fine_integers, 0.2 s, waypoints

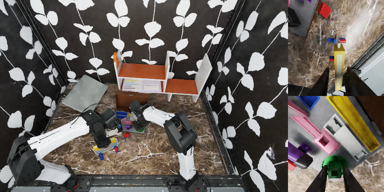R 322 -47 30, 16 12 -98, 63 -78 1, 36. L 176 139 116, 0 -3 -100, -88 -47 1, 44. Camera -131 -64 882, 65 -1 -76, 0 -100 2
32204,-4688,3019,-28918,-10201,-3028,3597,17637,13872,11637,26729,-15965,284,4382

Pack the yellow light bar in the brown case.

32181,-4705,3007,-28920,-10200,-3024,3506,17613,13878,11616,26734,-15981,277,0
